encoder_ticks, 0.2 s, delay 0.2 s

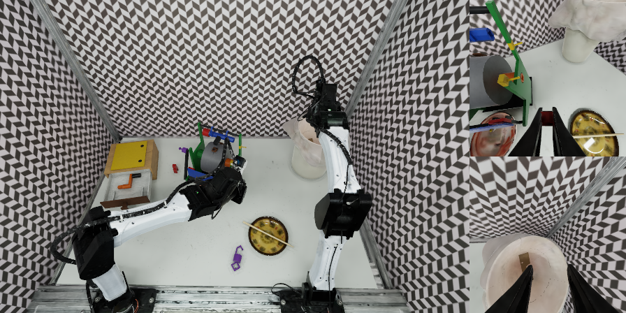R joints -2 116 128 -44 23 -16, 556 -392 337, 75 -43 -50, -21 -88 43, 50. L joints -55 101 79 -14 -20 -15, 342 -75 199, 71 -42 -56, -50 -87 1, 15. Camera -103 -68 887, 63 2 -78, 1 -100 -1
2021,3371,3506,1551,2314,1870,50,1420,3199,2942,1892,1816,1879,15

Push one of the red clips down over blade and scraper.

2021,3371,3506,1551,2314,1870,51,1488,3075,2897,1848,1823,1872,0
